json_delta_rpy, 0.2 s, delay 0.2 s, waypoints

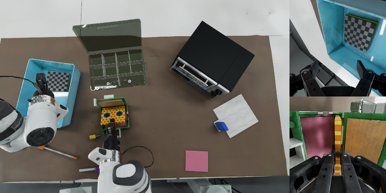R 447 167 84, 78 9 -61, 61 7 79, 11. L 627 463 168, 64 41 -65, -74 11 -66, 80. Camera 458 19 877, 14 -1 -99, -1 -100 1

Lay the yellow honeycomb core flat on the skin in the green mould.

{"right": {"position": {"x": 1.3, "y": -1.4, "z": -9.9}, "rotation": {"roll": 1.2, "pitch": 0.5, "yaw": -1.1}, "grip": 0.00}, "left": {"position": {"x": -0.6, "y": -0.5, "z": 0.3}, "rotation": {"roll": 0.0, "pitch": -0.2, "yaw": -0.3}, "grip": 0.91}}
